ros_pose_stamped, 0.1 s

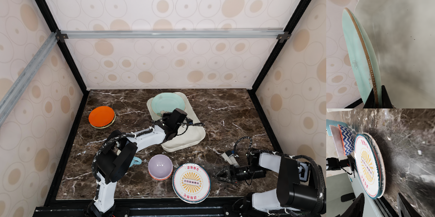R 146 -201 47, 3 84 -55, 5 -55 -83, 48. L 439 21 124, 82 0 -57, -57 0 -82, 8. Camera -116 67 894, 62 -2 -78, -2 -100 1
right_pose: {position: {x: 0.1457, y: -0.2014, z: 0.0473}, orientation: {x: -0.880, y: -0.013, z: -0.025, w: 0.474}}
right_gripper: {position: 0.0476}
left_pose: {position: {x: 0.4391, y: 0.0211, z: 0.1240}, orientation: {x: -0.626, y: 0.625, z: -0.328, w: 0.331}}
left_gripper: {position: 0.0080}

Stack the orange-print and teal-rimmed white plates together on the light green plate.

right_pose: {position: {x: 0.1327, y: -0.1975, z: 0.0529}, orientation: {x: -0.868, y: 0.004, z: -0.004, w: 0.496}}
right_gripper: {position: 0.0475}
left_pose: {position: {x: 0.4392, y: 0.0212, z: 0.1241}, orientation: {x: -0.626, y: 0.625, z: -0.328, w: 0.331}}
left_gripper: {position: 0.0000}
